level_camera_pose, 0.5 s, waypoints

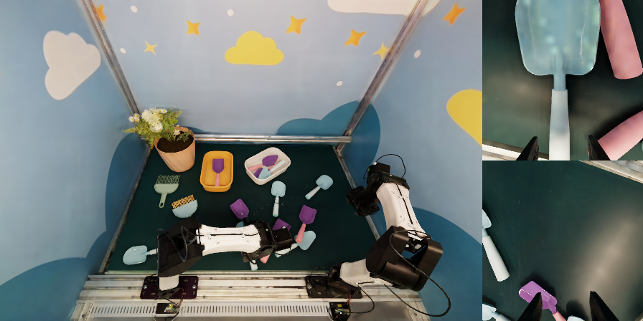R 490 726 381, 7 98 17, 36 14 -92, 44. L 69 819 233, -7 98 19, 96 1 28, 43. Camera 872, 2 76 65, 100 -3 0
R623681345507598517536514408044 L517705308493598519596501528043

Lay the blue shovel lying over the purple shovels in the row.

R623682345507598517536514408044 L516714308494598520597501525044
